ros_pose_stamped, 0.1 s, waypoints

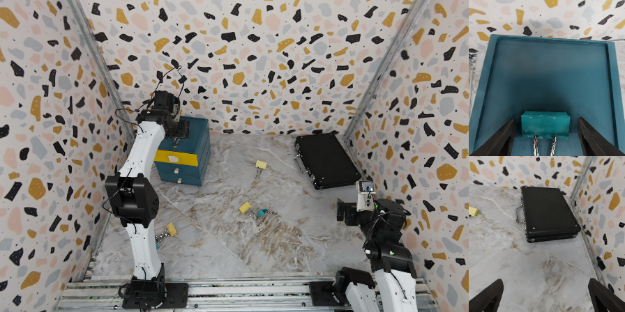R 233 -347 210, 88 -14 -46, -7 -98 16, 89. L 526 273 246, 63 -7 -78, -8 -100 2, 65. Camera -147 76 874, 66 -3 -75, -1 -100 3
right_pose: {position: {x: 0.2333, y: -0.3465, z: 0.2099}, orientation: {x: 0.855, y: 0.013, z: 0.510, w: 0.088}}
right_gripper: {position: 0.0892}
left_pose: {position: {x: 0.5256, y: 0.2732, z: 0.2457}, orientation: {x: 0.942, y: -0.036, z: 0.333, w: 0.023}}
left_gripper: {position: 0.0652}

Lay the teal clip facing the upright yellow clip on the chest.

right_pose: {position: {x: 0.2336, y: -0.3464, z: 0.2103}, orientation: {x: 0.855, y: 0.012, z: 0.510, w: 0.088}}
left_pose: {position: {x: 0.4541, y: 0.2902, z: 0.2828}, orientation: {x: 0.945, y: 0.079, z: 0.318, w: 0.012}}
left_gripper: {position: 0.0710}
